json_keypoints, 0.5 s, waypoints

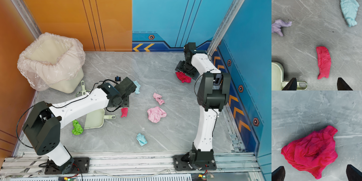R 503 -351 63, 28 -19 -94, -58 -82 -1, 91. L 288 62 113, 42 -1 -91, 0 -100 1, 59. Camera -110 1 851, 53 -3 -85, -3 -100 2
{"right": {"points": [468.9, -327.7, 176.1, 534.9, -305.6, 63.7, 470.6, -396.3, 63.0]}, "left": {"points": [237.0, 62.8, 221.4, 287.9, 22.2, 113.2, 287.7, 101.1, 112.2]}}

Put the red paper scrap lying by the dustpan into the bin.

{"right": {"points": [468.0, -325.5, 183.1, 542.7, -317.3, 74.3, 464.8, -396.5, 71.6]}, "left": {"points": [222.9, 42.2, 182.3, 271.7, 4.7, 72.2, 270.7, 82.7, 72.7]}}
